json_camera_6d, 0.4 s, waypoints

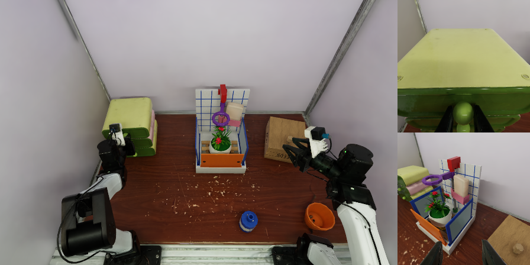R 318 40 705, -56 -48 67, 82 -44 36, 44. L -317 18 882, -7 -59 80, 100 -7 4, 23. Camera 883, -1 -63 -78
{"right": {"position": [0.318, 0.040, 0.705], "rotation": [-0.123, -0.755, -0.644, 0.821, -0.442, 0.361], "gripper": 0.044}, "left": {"position": [-0.317, 0.018, 0.882], "rotation": [-0.030, -0.805, -0.593, 0.997, -0.068, 0.041], "gripper": 0.023}}

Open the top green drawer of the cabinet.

{"right": {"position": [0.318, 0.041, 0.705], "rotation": [-0.127, -0.754, -0.644, 0.821, -0.445, 0.359], "gripper": 0.044}, "left": {"position": [-0.313, 0.052, 0.861], "rotation": [-0.026, -0.810, -0.585, 0.997, -0.060, 0.040], "gripper": 0.013}}
